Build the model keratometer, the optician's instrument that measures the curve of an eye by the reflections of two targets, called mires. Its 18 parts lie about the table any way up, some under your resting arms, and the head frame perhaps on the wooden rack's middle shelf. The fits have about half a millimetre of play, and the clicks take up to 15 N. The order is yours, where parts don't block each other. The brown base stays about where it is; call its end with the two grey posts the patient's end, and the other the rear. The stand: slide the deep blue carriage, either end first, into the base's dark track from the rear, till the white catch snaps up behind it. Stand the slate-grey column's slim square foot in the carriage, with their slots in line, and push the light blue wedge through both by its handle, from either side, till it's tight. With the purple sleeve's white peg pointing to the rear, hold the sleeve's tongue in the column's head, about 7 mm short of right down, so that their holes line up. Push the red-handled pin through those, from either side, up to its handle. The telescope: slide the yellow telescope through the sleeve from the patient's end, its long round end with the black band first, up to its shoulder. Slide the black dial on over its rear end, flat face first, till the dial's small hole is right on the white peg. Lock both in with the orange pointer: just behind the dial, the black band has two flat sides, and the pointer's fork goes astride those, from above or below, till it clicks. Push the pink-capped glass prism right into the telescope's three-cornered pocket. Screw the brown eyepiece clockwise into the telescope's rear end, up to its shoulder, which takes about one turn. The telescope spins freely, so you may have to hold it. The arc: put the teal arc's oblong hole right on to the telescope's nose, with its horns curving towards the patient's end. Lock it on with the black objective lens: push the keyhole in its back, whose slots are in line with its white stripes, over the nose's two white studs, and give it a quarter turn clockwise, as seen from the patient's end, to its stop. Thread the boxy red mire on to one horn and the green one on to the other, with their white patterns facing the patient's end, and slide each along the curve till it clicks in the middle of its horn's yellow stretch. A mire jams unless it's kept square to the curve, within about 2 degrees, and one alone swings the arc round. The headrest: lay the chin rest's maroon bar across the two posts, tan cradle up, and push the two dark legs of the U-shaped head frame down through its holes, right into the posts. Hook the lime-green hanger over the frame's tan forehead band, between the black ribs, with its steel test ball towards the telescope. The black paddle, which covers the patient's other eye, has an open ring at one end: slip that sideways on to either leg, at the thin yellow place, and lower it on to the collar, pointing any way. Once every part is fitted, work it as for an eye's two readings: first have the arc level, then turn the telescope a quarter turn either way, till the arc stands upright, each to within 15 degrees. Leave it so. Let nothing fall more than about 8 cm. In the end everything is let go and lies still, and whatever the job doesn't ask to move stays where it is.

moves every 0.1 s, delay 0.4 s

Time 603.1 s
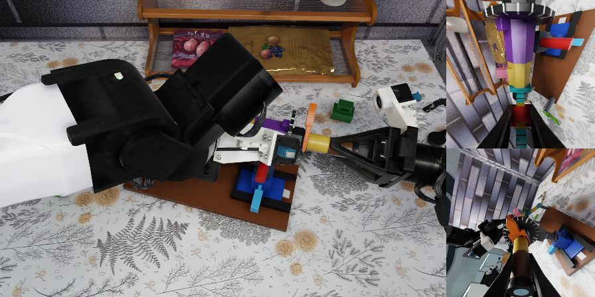C553 R540602327404502528511594531024 L495594329511570570482571432030

L492499504
L492499503
L492500502
L492500502
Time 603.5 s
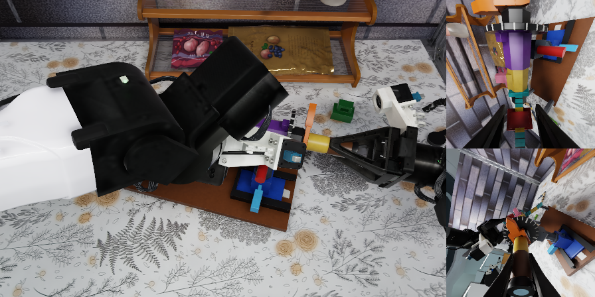C553 R540602327404502528511594531024 L497595328514571569481570431049

L492500501
L492493493
L492485485
L492474477500499500500
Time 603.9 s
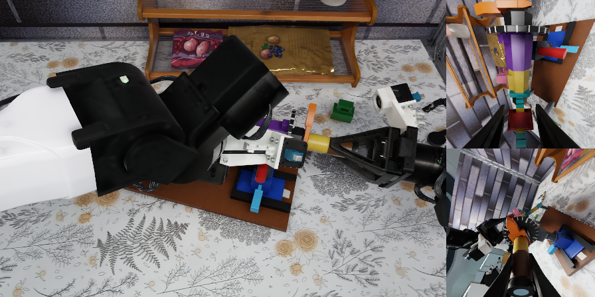C553 R540602327404502528511594531024 L498595328514571569482571432049

L493465471499499498500
L495469477
L489466484498496492500
L483465488495495488500
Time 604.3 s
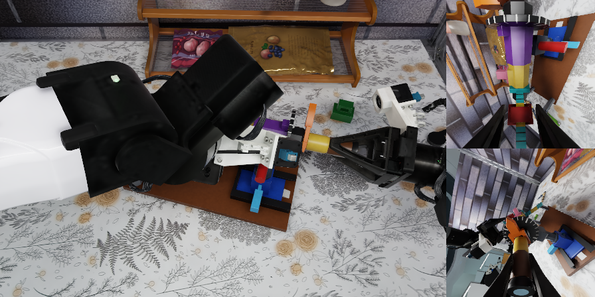C553 R540602327404502528511594531024 L496594328513570570482571432049

L485469491495495488500
R500500500504500499490 L479468494494497484500
R500500500508500498490 L472474497492499483500
R500501500510499497490 L473480498492500484500
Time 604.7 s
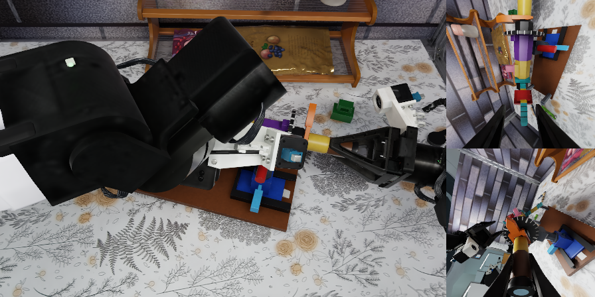C553 R540602327404502528511594531024 L494584321516570570485572432049

R500501500516499495490 L471489497493504485500
R500500499521499494490 L471502497494508488500
R501500500522500494490 L472509499495510489500
R501500500528499492490 L477510501500511487500
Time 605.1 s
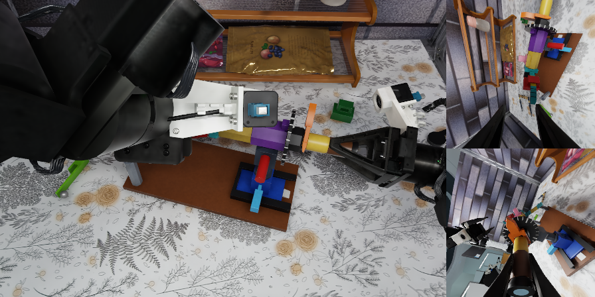C553 R540602327404502528511594532024 L488574321522569569499571430049

R500500500534499490490 L482511501504513484500
R500500499531499491490 L491510500505513487500
R500500500535499490490 L494510501508513485500
R500500500538499489490 L496511503511514483500
